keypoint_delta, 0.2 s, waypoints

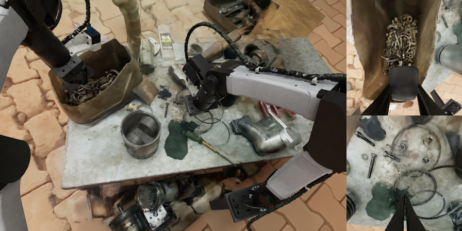R 150 561 334, -5 99 16, 95 0 30, 5. L -217 429 345, 16 97 19, 75 1 -66, 47. Camera 623, 11 87 48, 99 -13 0

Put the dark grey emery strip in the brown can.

R496459491514501503504500499 L481510507537482496556497495
